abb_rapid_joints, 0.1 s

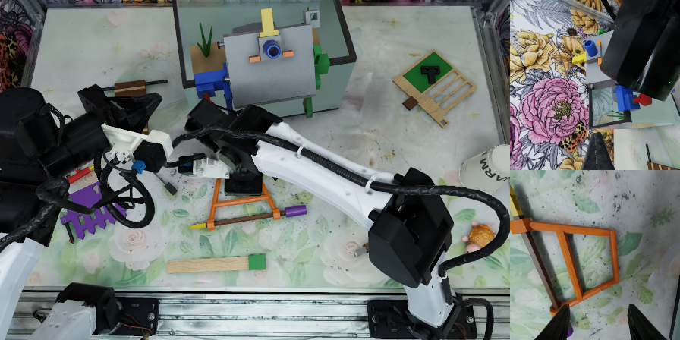R joints 54 120 104 -67 3 -37, 263 41 90, 11 6 -99, 99 0 11, 55. L joints -7 56 52 -16 37 83, 305 168 312, 68 -68 -26, -39 -4 -92, 0. Camera -1 3 844, 34 2 -94, 1 -100 -2
T_ROB_R: MoveAbsJ [53.6,120.4,103.5,-66.8,3.1,-36.8], vmax, fine, tool0;
T_ROB_R: g_MoveTo 54.6;
T_ROB_L: MoveAbsJ [-6.6,55.7,52.4,-15.5,36.7,83.5], vmax, fine, tool0;
T_ROB_L: g_MoveTo 0.0;

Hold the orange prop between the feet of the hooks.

T_ROB_R: MoveAbsJ [54.0,122.7,105.8,-71.1,-0.9,-41.1], vmax, fine, tool0;
